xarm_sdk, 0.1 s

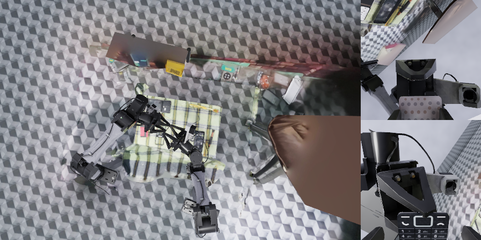R 369 10 243, 39 92 5, 55 -18 -82, 80. L 378 30 244, -2 -92 -40, 76 -28 59, 39. Camera 380 -46 1331, 5 2 -100, 35 -94 0
right.set_servo_cartesian([368.7, 9.6, 243.4, -86.2, -35.0, -25.2])
right.set_gripper_position(736)
left.set_servo_cartesian([378.3, 29.7, 243.7, 124.1, 44.7, 24.0])
left.set_gripper_position(358)

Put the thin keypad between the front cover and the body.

right.set_servo_cartesian([370.7, 10.3, 243.7, -86.2, -34.4, -25.2])
right.set_gripper_position(692)
left.set_servo_cartesian([378.2, 29.7, 243.6, 124.2, 44.7, 24.0])
left.set_gripper_position(339)
